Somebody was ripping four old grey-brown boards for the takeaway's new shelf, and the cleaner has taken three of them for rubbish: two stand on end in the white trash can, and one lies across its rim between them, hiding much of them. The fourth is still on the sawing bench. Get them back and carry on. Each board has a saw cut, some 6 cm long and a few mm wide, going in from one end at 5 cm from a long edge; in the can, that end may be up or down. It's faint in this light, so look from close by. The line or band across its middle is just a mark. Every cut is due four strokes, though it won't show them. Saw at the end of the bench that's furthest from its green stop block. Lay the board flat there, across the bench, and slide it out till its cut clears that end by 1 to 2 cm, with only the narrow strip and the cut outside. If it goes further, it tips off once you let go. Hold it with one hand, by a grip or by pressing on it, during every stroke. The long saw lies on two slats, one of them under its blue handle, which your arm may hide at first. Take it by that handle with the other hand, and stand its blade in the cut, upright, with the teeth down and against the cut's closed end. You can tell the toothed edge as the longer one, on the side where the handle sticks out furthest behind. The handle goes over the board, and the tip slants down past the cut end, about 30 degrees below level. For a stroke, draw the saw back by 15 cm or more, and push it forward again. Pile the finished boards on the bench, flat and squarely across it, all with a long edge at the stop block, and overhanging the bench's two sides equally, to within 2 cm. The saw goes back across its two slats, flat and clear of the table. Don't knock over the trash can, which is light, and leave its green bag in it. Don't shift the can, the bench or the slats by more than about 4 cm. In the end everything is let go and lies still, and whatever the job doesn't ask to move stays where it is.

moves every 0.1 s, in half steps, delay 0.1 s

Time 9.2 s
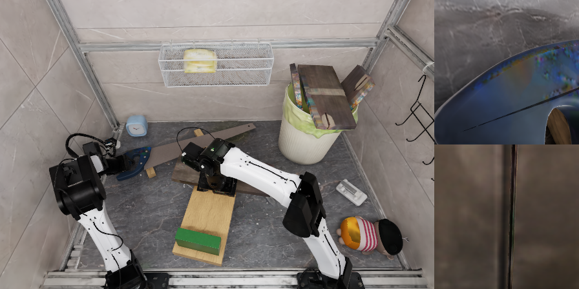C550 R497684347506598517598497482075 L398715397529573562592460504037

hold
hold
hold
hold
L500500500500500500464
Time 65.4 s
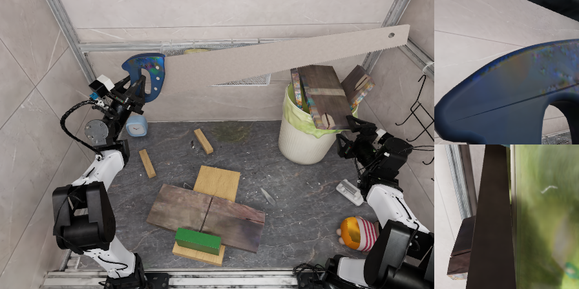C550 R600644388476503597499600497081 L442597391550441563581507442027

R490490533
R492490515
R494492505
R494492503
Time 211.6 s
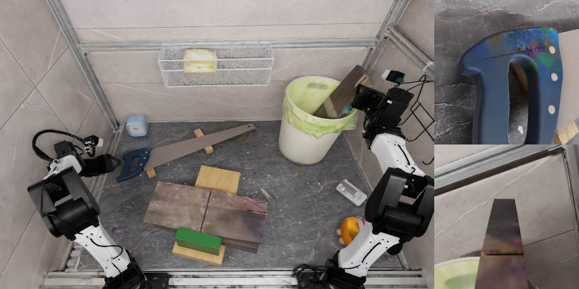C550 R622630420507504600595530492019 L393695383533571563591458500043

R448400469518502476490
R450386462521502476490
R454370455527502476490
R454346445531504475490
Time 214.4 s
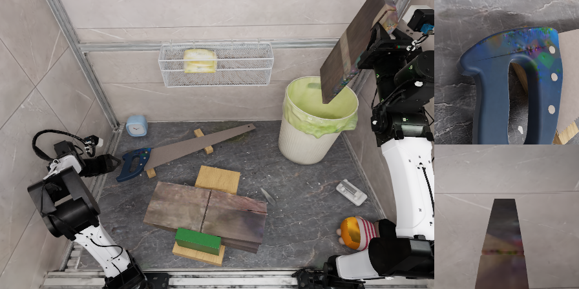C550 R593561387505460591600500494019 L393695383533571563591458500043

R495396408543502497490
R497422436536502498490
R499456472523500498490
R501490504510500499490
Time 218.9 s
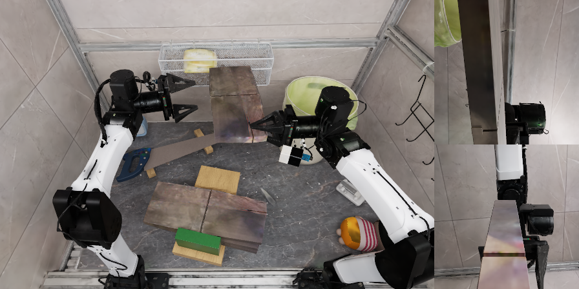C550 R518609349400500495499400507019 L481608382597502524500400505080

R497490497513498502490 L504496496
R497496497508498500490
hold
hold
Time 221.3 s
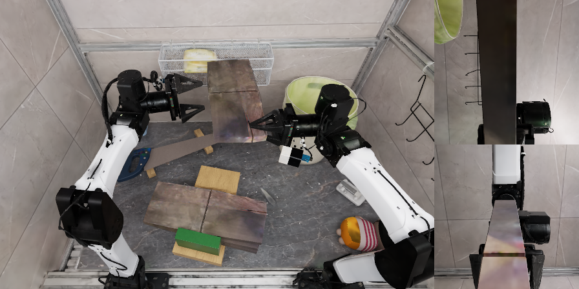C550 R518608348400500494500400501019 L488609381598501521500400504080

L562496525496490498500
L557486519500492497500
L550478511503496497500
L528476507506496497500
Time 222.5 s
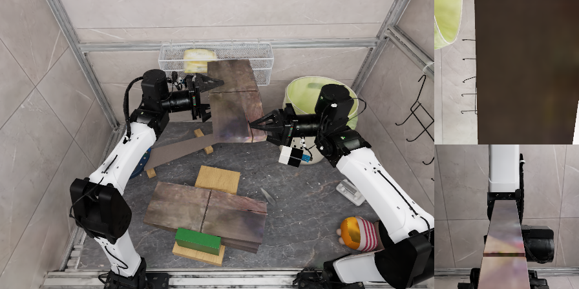C550 R518608348400500494500400501019 L501610384597501523500400506080

hold
hold
hold
L500498500500502500460
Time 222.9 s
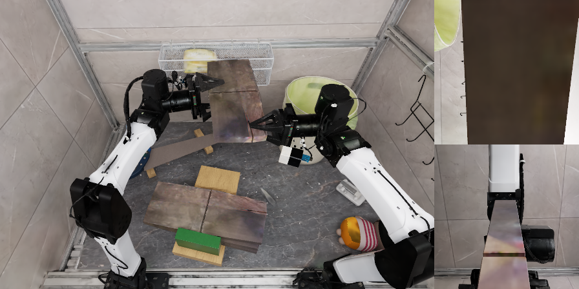C550 R518608348400500494500400501019 L501609384597501524499400506080

L500498500500502500460
L500500500500502500460
L500504500499500501460
L500506500499500501469
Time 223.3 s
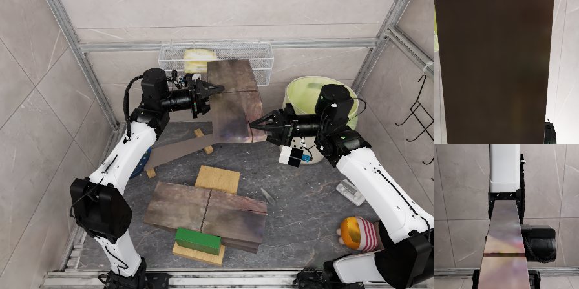C550 R518607348400500494500400501019 L501608384597500524499400505025

L499506499496500501482
L499506499496500501482
L499506499496500501482
L500506500
L500504500
L500506500
L499504499
L499504499
L499504499
hold
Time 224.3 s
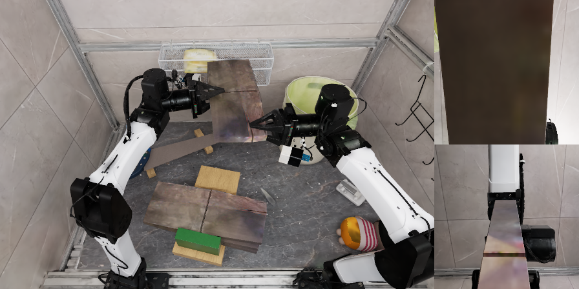C550 R518607348400500494500400502019 L501609384597501524500400504019

hold
hold
R500504500503500500540
R500506500504500502540
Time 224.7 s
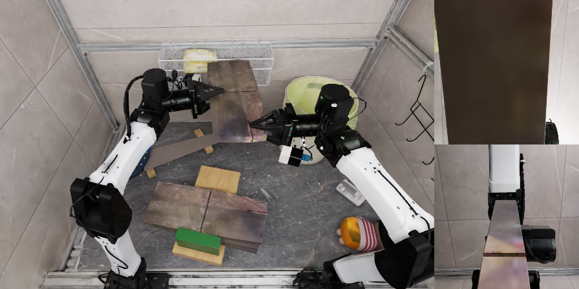C550 R518607348400500494500400500023 L501609384597501524500400506019

R501514501496500498540 L500496500
R500534506476500494524 L500472497519500494490
R501542507466502492517 L500464497527500494490
R504548510458504492507 L499460496527500494490
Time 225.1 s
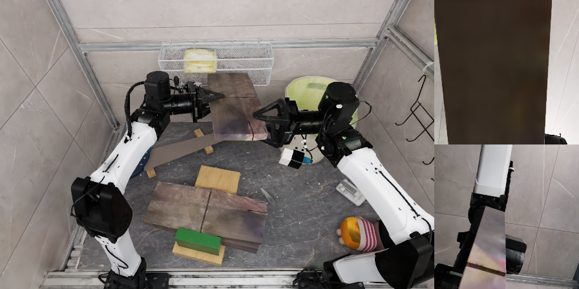C550 R518603347400497492504402482076 L501614385597507524502402518019

R532550512454512490500 L499458496527502494490
R560550516451520490500 L499460496524502494490
R586548525449530492500 L500464494522502494490
R596550529447536494500 L500470494517502495490
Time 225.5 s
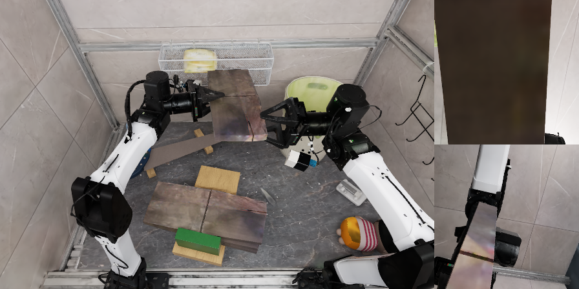C550 R526602346400497499503403477080 L501612385597504524501401512019

R593558551446548497500 L500476494513502496490
R588566569443558500500 L500484494509502498490
R588576593440574502500 L499488499504498499490
R593584610440588505500 L497490505501494499490
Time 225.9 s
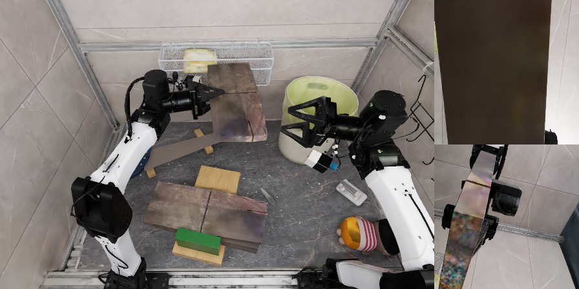C550 R539600349402496520499404474080 L501610385597501524500400507019

R577586595440574508500 L489494515500476500490
R561586577443558511500 L484494525501456499490
R538584555443534511500 L475498523500430500490
R523582541444520512500 L468496515500412500490
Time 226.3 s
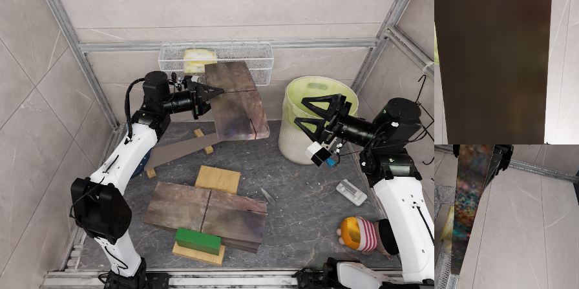C550 R548601357413494549493403476080 L501612387594502533500400507019

R517578534446514511500 L460484501504402499490
R514578531446510511500 L452476497507398499490
R514578531446510511500 L444478497509396498490
R513576529446510511500 L438482499507396496490
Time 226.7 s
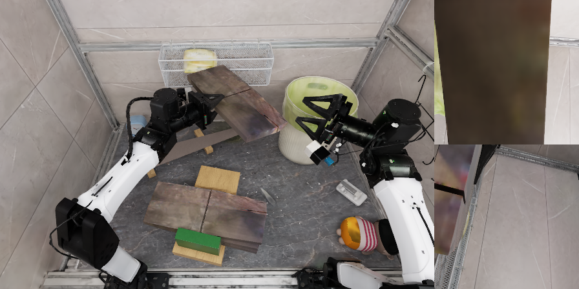C550 R549601358414495551492403476080 L501614385574505567500400508019

R513576529447510513500 L435488499506396497490
R511570525450508513500 L435486496507396496490
R509556519456506510500 L444482488509406495490
R504536510467502508500 L451480485509418492490
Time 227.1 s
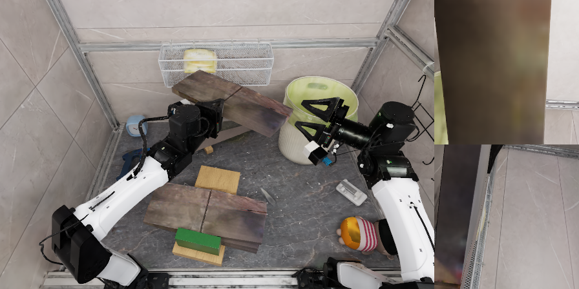C550 R550607361416499555494401488080 L500616382541507591501400507019

R501524504478500506500 L467480490509440492490
R500512500487500504500 L483484496507460493490
R499506499494500503500 L487488504505474493490
R499504499 L488484505505484493490
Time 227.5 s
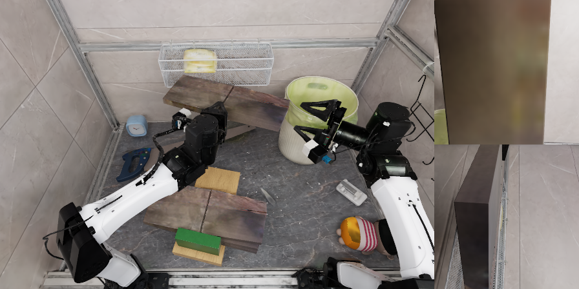C550 R551611362417503556497400500080 L499616380519505598501400505019

L487474504506488492490
L487470501508490491490
R499496496 L490470501508492491490
R499496496 L490472501508492491490
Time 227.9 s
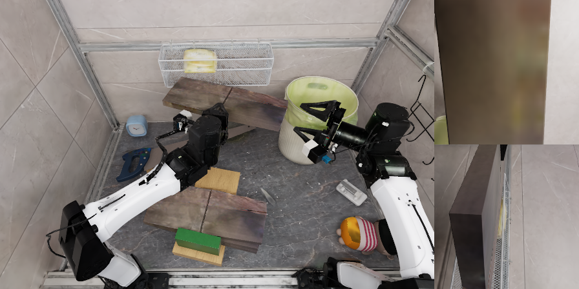C550 R551612362417503556497400502080 L499617380516506599502400505019

R497496497 L493474501506494492490
R499494496 L496482501505496493490
R499494496 L500494500
R500494497 L503504500
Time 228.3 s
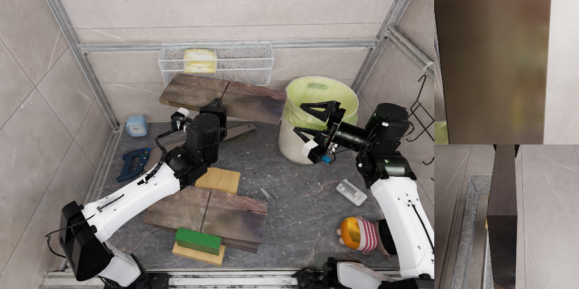C550 R551612362417503556497400501080 L497613380513501599498400501019

R499496499 L506510500
L506510500
L503510500
L503508500
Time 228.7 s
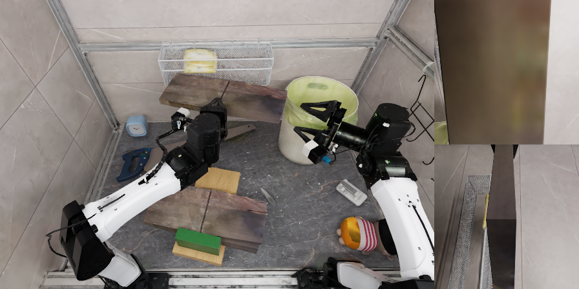C550 R551611362417502556497400500080 L498613380512501599497400501019

L501506499
L501506499
R486500518501504499500 L500506500
R474500534501508499500 L500506500
R456502544500506500500 L500506500
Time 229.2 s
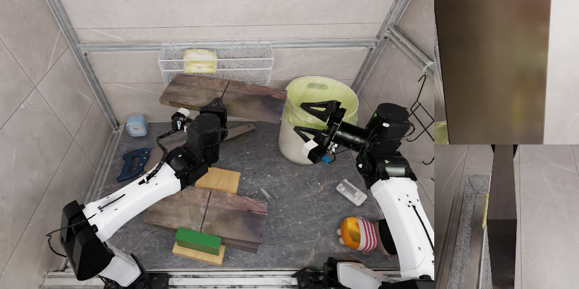C550 R550611363417502556497400500080 L498613380512501599497400501019

R449500551500506500500 L500506500
R448492549501506501500 L500506500
R445484546501506501500 L500506500
R448482538501504501500 L500504500
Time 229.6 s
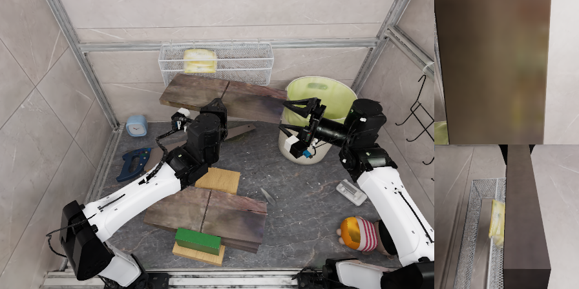C550 R541614369417505555496400502080 L498613380512501599497400502019

R453484531500500503500
R473486521
R488486513
R497484508
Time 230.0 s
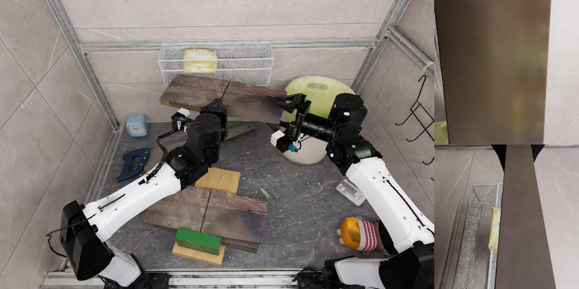C550 R534615373416506555495400503080 L498613380512502599498400502019

R496482504
R497482503
R497484503
R497486503
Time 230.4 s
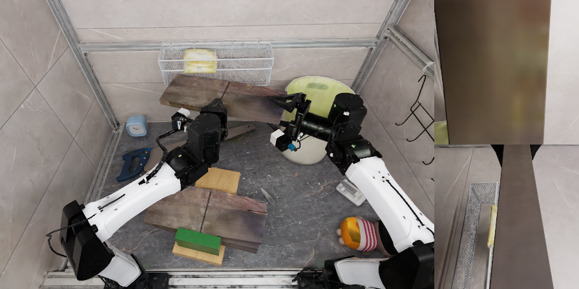C550 R534614373417505555496400503080 L498613380512502599498400502019

R497492503
hold
hold
hold
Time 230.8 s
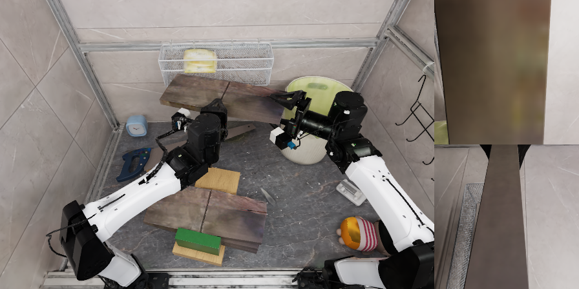C550 R533613374417504555497400502080 L498613380513502599498400502019

hold
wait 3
R500502500500500500460
R500502500500500500460
R500502500500500500460
